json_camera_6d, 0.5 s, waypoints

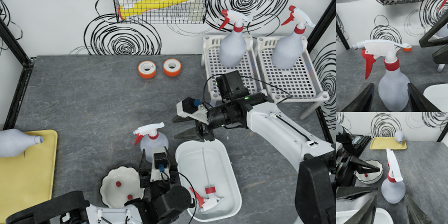R 27 45 736, -90 30 32, -11 -85 51, 48. L -38 115 750, -17 -80 58, 98 -9 16, 56. Camera 845, 0 -50 -87
{"right": {"position": [0.027, 0.045, 0.736], "rotation": [-0.422, -0.422, -0.802, -0.109, -0.855, 0.507], "gripper": 0.048}, "left": {"position": [-0.038, 0.115, 0.750], "rotation": [0.070, -0.597, -0.799, 0.983, -0.095, 0.156], "gripper": 0.056}}

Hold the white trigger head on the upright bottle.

{"right": {"position": [0.027, 0.043, 0.738], "rotation": [-0.423, -0.427, -0.800, -0.084, -0.860, 0.503], "gripper": 0.049}, "left": {"position": [-0.043, 0.153, 0.715], "rotation": [-0.035, -0.676, -0.736, 0.998, 0.014, -0.060], "gripper": 0.056}}
